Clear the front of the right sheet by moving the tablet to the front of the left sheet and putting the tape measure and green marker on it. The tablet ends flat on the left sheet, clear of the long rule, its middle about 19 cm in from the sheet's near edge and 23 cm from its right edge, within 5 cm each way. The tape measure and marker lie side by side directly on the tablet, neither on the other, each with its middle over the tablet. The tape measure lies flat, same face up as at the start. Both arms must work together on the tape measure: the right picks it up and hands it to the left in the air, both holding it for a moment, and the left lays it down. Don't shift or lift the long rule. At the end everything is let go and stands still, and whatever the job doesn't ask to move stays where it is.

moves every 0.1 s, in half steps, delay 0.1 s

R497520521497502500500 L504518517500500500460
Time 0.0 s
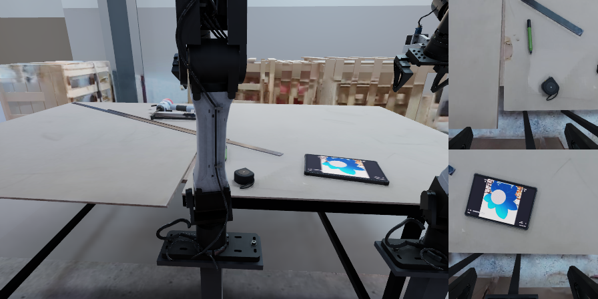C520 R625520419502589545600501494094 L487519429502587549600501492095

R492540541493504501500 L510538533498500501460
R492558559491508502500 L513556549497498500469
R492566570490510503500 L517560559497498500490
R494564573493512501500 L513558565500496500494
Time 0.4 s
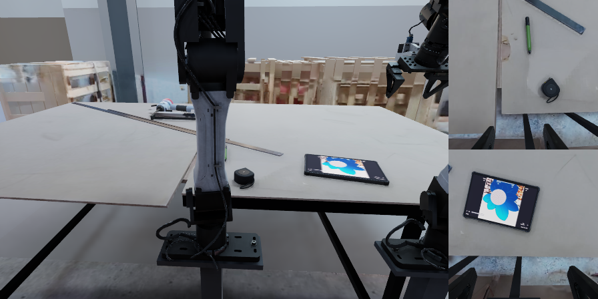C520 R623528426501592540600502493094 L489527434503589546600501491046

R497542555497510500500 L509538550
R494540555497510500500 L509538550
R494544558497512500500 L511542553
R492556567493510501500 L515556561501496502500
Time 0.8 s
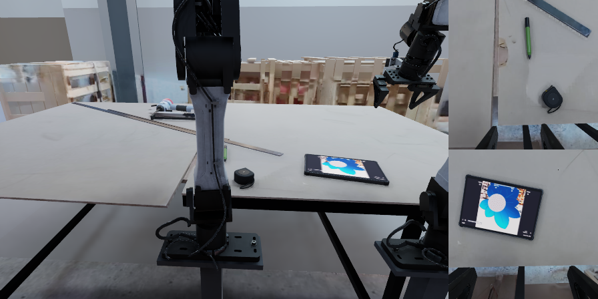C520 R622536434502593537599502489094 L491534442503588547600501492045

R493548553493510501500 L513546549
R496548554493510501500 L512544551
R493544556496510498500 L511544553501496502500
R490552566494510500500 L514554559
